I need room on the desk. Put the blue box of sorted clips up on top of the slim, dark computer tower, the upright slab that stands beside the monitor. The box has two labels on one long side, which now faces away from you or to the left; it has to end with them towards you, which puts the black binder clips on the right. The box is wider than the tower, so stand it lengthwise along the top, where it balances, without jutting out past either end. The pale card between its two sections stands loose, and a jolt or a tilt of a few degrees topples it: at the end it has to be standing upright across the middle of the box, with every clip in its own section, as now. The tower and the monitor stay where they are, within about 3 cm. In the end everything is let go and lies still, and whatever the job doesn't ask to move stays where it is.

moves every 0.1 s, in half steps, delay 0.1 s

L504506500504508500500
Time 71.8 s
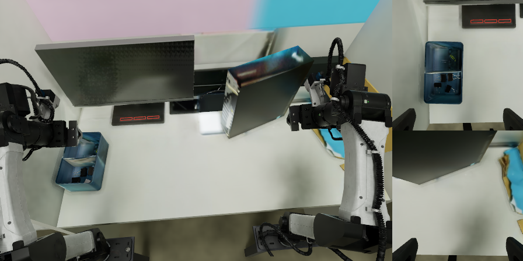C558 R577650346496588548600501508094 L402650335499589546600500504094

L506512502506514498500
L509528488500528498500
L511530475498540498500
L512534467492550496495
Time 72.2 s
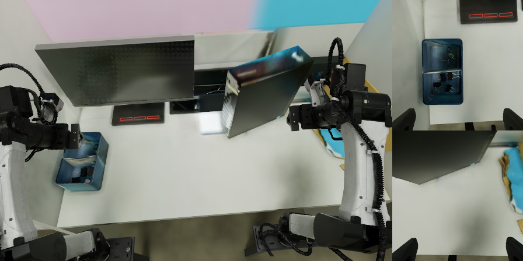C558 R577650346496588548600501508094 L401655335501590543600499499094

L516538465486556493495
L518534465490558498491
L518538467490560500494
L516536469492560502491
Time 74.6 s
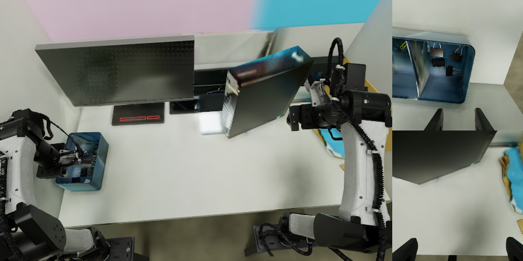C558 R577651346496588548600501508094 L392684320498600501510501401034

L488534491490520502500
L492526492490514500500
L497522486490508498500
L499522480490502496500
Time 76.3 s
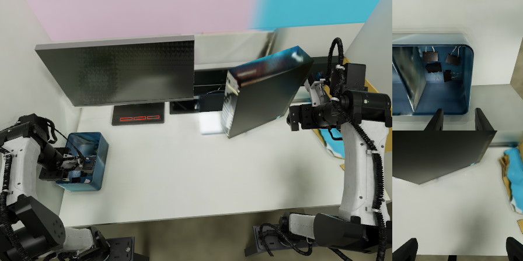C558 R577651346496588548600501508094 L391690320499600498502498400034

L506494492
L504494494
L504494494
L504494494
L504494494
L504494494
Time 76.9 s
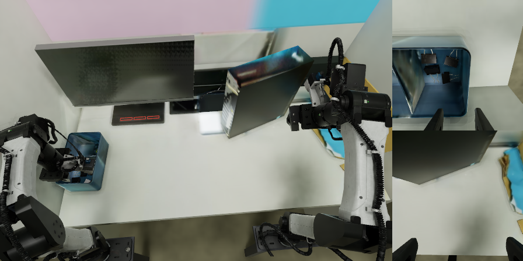C558 R577651346496588548600501508094 L391690319500600497502497400034

L502494494
L500494498
L500496500
L500496500
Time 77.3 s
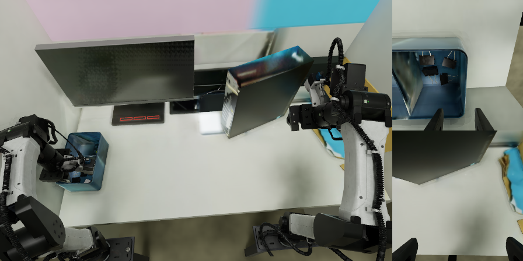C558 R577651346496588548600501508094 L392690319501600496502496400034

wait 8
L498508504506502502500
L498522508508504504500
L498544506508504504500
L498568504506506504500
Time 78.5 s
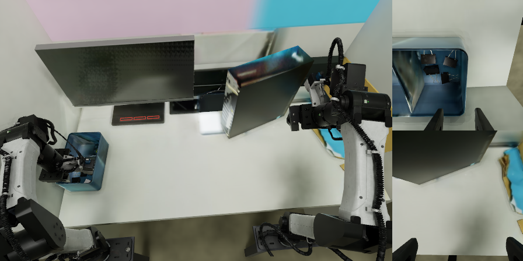C558 R577651346496588548600501508094 L392690318500600498502498400034

L498578506504506502495
L496572510504506502495
L493562514504504504500
L493544514504504502500
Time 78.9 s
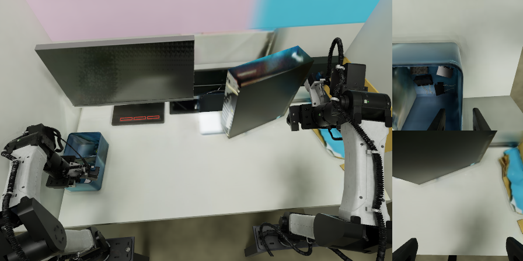C558 R577651346496588548600501508094 L393699317500600497501497400030

L496542510
L498544506
L500548500496502500500
L500544500
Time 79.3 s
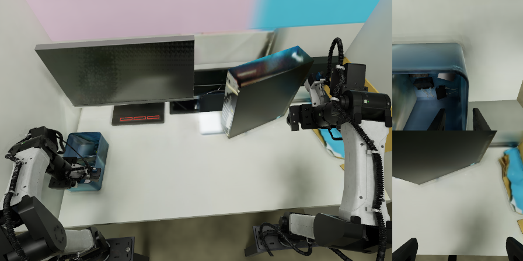C558 R577651346496588548600501508094 L392702317499600499500499400030

L500538504
L500538500
L502538496494502498500
L502530494494500498500
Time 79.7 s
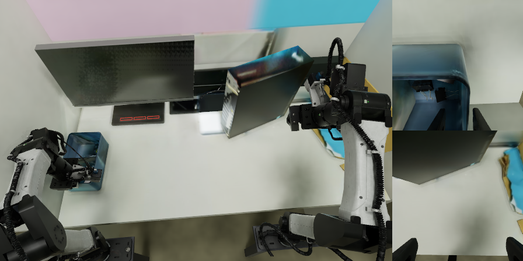C558 R577651346496588548600501508094 L392704317499600499500499400030

L502520494494498498500
L502520496494498498500
L502520496494498498500
L502520496494498498500
L502520496494498498500
L502520496494498498500
L502520496494498498500
L502520496494498498500
L502518496
L502516496
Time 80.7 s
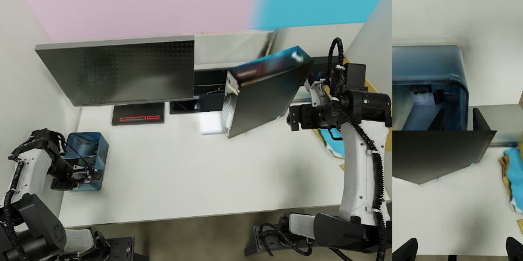C558 R577651346496588548600501508094 L392705317500600498500498400030

L502512498
L500510498
L500508500
L500508500
L500508500
L500508500
L500508500
L500508500
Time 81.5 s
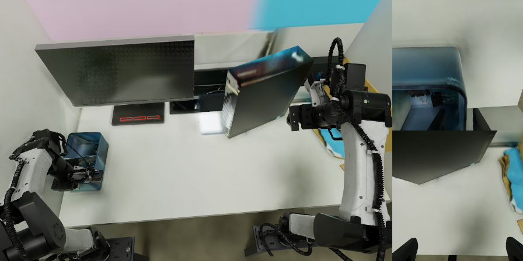C558 R577651346496588548600501508094 L393706317500600497501497400030

L500506500
hold
hold
hold
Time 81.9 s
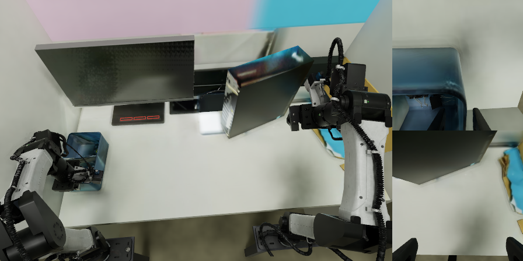C558 R577651346496588548600501508094 L393707317501600496501496400030

L500500500500500500495
L500500500500500500495
L500500500500500500495
L500500500500500500495
L500500500500500500495
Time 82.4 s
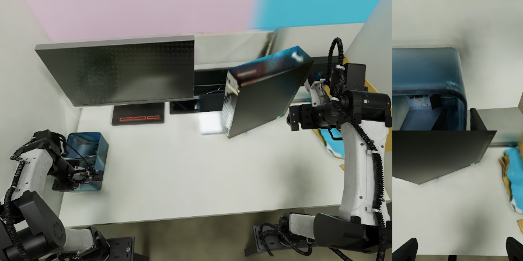C558 R577651346496588548600501508094 L393707317501600497501497400023

L500500500500500500495
L500500500500500500495
L500500500500500500495
L500500500500500500495
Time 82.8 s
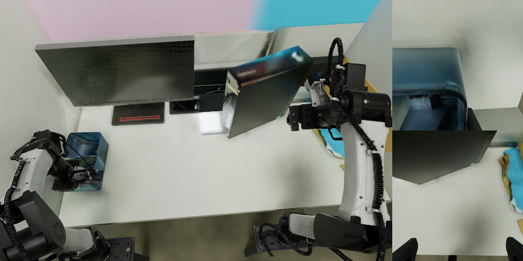C558 R577651346496588548600501508094 L393707317501600497501497400016

L500500500500500500495
L500500500500500500495
L500500500500500500495
L500500500500500500495
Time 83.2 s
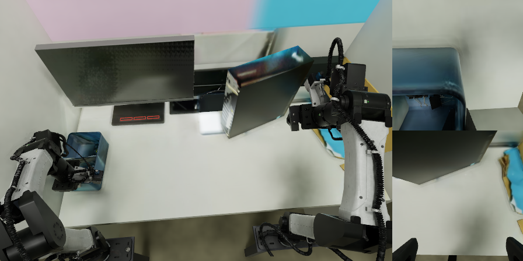C558 R577651346496588548600501508094 L393707316501600496501496400007

L500500502500500500495
hold
hold
hold
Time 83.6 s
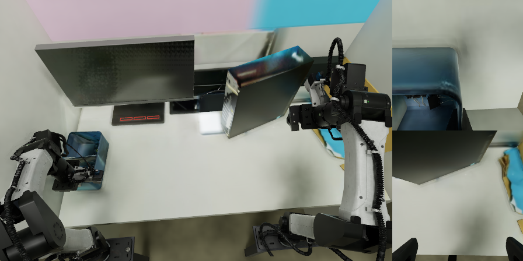C558 R577651346496588548600501508094 L393707317501600497502497400003

L500500500500502500509
hold
hold
hold
L500498500500502500490
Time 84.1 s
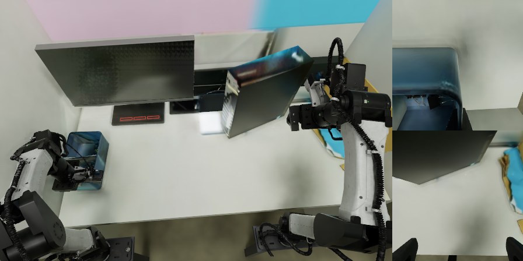C558 R577651346496588548600501508094 L393707317501600497502497400003

hold
L496490498496500504498
L494482498494498506498
L494474498492498506498
L494464498492496506498
L502458498492494506498
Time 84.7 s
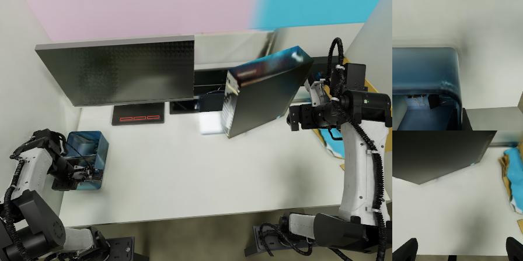C558 R577651346496588548600501508094 L392706317501600496502496400003

L510454494492490506498
L536452502498478500498
L558448511504468496498
L575452518506456496498
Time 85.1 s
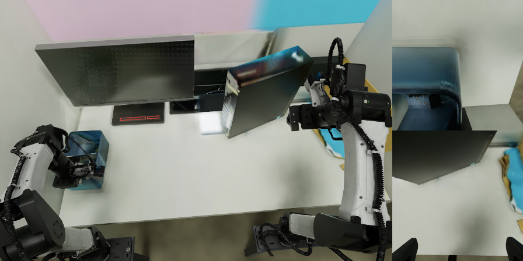C558 R577651346496588548600501508094 L396703317501600492507492401002

L587454522508446496498
L589460528508440498498
L586466534508436500498
L563470529510446500498
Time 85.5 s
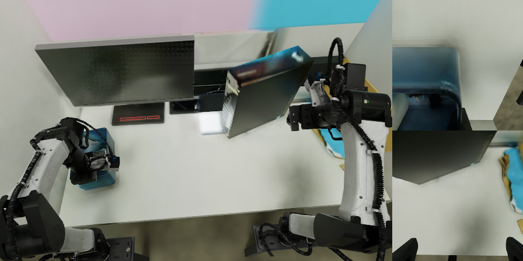C558 R577651346496588548600501508094 L409701320503600491525490404002

L560472539512448501498
L562476549514448499498
L557476553514454499498
L567476557514452499498
